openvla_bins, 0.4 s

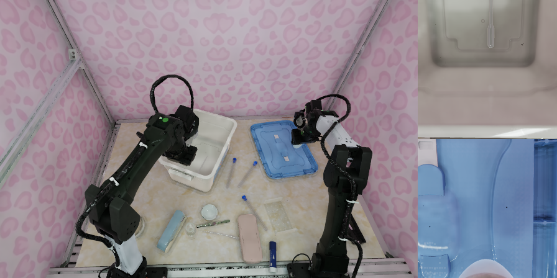R 411 13 1024, -2 37 93, 99 -11 6, 43. L -88 80 796, 10 47 88, 92 29 -26, 26. Camera 885, -2 -63 -77

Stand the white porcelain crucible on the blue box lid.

135 131 145 128 126 128 0 128 128 128 128 128 128 70
